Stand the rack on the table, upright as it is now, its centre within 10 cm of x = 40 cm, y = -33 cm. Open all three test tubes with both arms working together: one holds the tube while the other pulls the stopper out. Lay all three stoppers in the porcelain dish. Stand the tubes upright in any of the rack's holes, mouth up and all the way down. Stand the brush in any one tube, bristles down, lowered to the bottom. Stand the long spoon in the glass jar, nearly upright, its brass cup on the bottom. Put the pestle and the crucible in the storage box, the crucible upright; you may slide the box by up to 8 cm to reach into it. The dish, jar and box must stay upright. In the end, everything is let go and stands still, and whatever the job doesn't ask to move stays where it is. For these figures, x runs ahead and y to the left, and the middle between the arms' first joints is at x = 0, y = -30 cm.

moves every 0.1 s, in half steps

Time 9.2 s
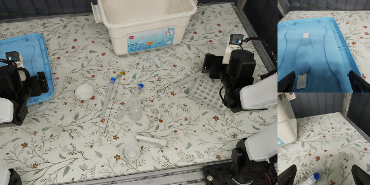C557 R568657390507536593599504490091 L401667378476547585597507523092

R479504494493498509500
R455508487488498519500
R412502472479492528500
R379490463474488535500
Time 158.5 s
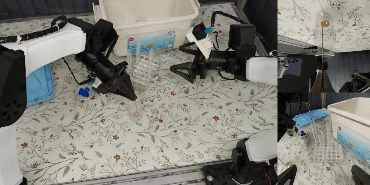C557 R525641375411530535538507592090 L494649342566565462550501587001

L500508504
L500506504
L500506504
L500506502
L500506502
L500506502
L498506504
L498506504
L500506502
L500506502
L500504502
L498504502500500502532
L500504502500500502532
L500498500500500500520
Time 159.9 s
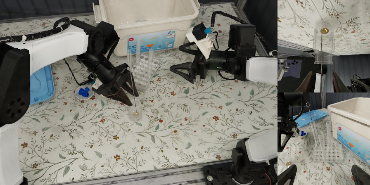C557 R525641375411530535538507592090 L493653344563567462550502587032

L503480494
L503472494499500494500
L503474492499500494500
L481470504501504492500
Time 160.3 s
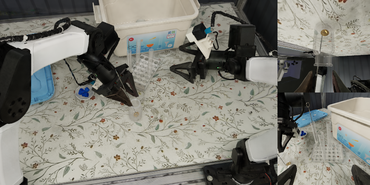C557 R525641375411530535538507592090 L493653344563568462550503587032

L460466514503506492500
L426462528506506499500
L405462540508504505500
L387462518520514520540
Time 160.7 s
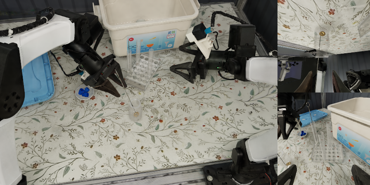C557 R525641375411530535538507592090 L482648350564569465550497587041

L378464491533526534540
L400460477537532532540
L424446482540534524520
L453464489527524515510
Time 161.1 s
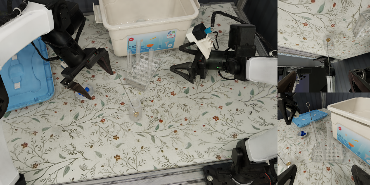C557 R525641375411530535538507592090 L469641349552581472561488578090

L472484495515516512500
L480498496505508509500
L486500498503504506500
L488498499
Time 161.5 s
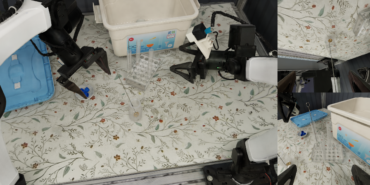C557 R525641375411530535538507592090 L468640349548583473565486575090

L490498501
L492496499
L496496500
L498494502
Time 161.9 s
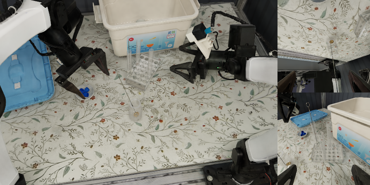C557 R525641375411530535538507592090 L466641348547584473566488575090

L500494502
L500494502
hold
hold
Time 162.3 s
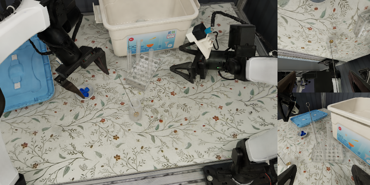C557 R525641375411530535538507592090 L466640349547584473565487574090

hold
hold
hold
hold
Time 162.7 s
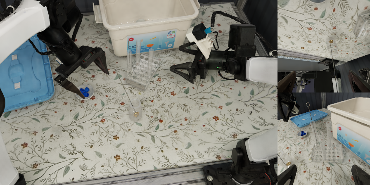C557 R525641375411530535538507592090 L466640349547584473565487574090

hold
hold
hold
hold
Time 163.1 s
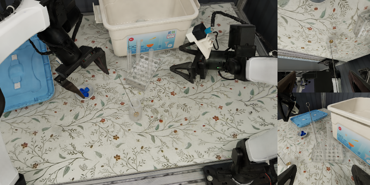C557 R525641375411530535538507592090 L466640349547584473565487574090

hold
hold
hold
hold
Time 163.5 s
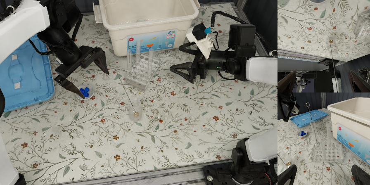C557 R525641375411530535538507592090 L466640349547584473565487574090

done
